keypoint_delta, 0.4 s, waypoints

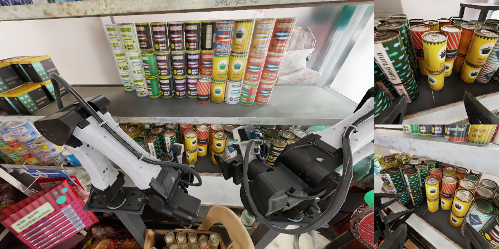R 109 338 301, -47 24 85, 87 -1 49, 72. L -33 430 350, 29 22 93, 95 1 -30, 72. Camera 570, -2 60 80, 100 4 0

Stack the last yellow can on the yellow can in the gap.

done
